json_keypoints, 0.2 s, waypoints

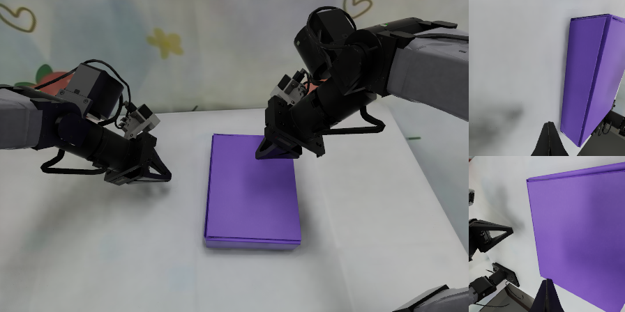R 285 -117 138, 2 53 -84, -14 -83 -53, 0. L 295 58 55, -4 -66 -75, -7 -75 66, 0. Camera 33 -24 541, 52 -9 -85, -8 -99 6
{"right": {"points": [283.4, -180.7, 239.3, 286.9, -108.2, 143.3, 284.1, -124.9, 132.7]}, "left": {"points": [299.9, 136.9, 145.1, 294.2, 50.3, 61.6, 295.7, 65.2, 48.4]}}

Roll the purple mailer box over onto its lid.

{"right": {"points": [271.0, -221.6, 224.8, 273.8, -140.0, 136.3, 271.8, -155.7, 124.0]}, "left": {"points": [301.1, 123.1, 129.8, 291.6, 35.5, 47.8, 292.5, 50.2, 34.4]}}
